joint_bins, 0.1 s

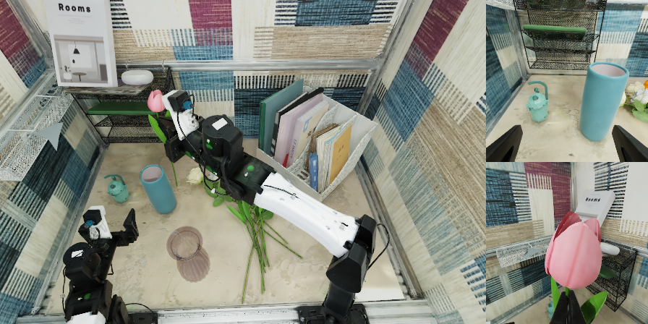R joints 54 100 107 -1 3 2, 335 133 490, 63 77 8, 78 -63 -5, 4. L joints 11 20 7 8 11 1, 265 324 197, 100 1 -10, 1 -100 0, 92. Camera -109 -34 886, 63 -3 -78, -4 -100 0

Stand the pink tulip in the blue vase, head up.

127 135 128 140 126 126 0 128 128 128 128 128 128 255
